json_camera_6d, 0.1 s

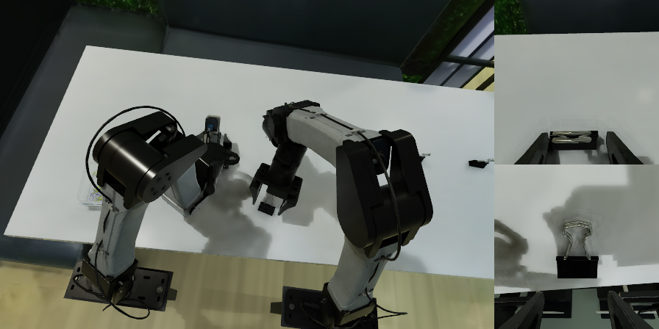R 50 98 703, -25 78 57, 92 37 -10, 62. L -90 -77 808, 6 -68 73, 99 12 3, 57. Camera 712, 8 -43 -90
{"right": {"position": [0.050, 0.098, 0.703], "rotation": [0.289, -0.506, 0.812, 0.923, 0.372, -0.096], "gripper": 0.062}, "left": {"position": [-0.090, -0.077, 0.808], "rotation": [0.109, -0.719, -0.686, 0.992, 0.120, 0.031], "gripper": 0.057}}

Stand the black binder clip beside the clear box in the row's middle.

{"right": {"position": [0.053, 0.101, 0.717], "rotation": [0.274, -0.538, 0.797, 0.936, 0.338, -0.093], "gripper": 0.063}, "left": {"position": [-0.093, -0.074, 0.811], "rotation": [0.115, -0.726, -0.678, 0.992, 0.118, 0.042], "gripper": 0.058}}
